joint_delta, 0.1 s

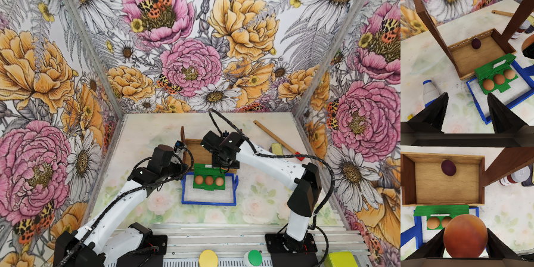R joints 51 107 101 -74 20 53, 290 -45 169, 36 -10 -93, -8 -99 8, 66. L joints -27 61 48 -31 1 2, 280 154 180, 62 -36 -70, -50 -87 0, 67. Camera -126 71 889, 63 -1 -78, -1 -100 0

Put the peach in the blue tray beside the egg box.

R571463419516507575494 L491588596484519521501
